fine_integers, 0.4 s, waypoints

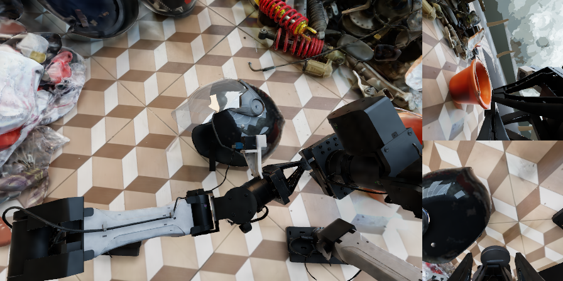R 171 -198 263, 28 18 -94, -80 -50 -33, 49. L 165 -181 254, 53 -85 -2, -25 -18 95, 5. Camera 57 0 731, 32 2 -95, 3 -100 -2
17071,-19803,26341,-24858,13718,-2317,4932,16539,-18090,25400,16227,1947,6781,453

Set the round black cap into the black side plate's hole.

17117,-19803,26344,-24834,13701,-2343,2274,16566,-18079,25417,16225,1955,6774,0
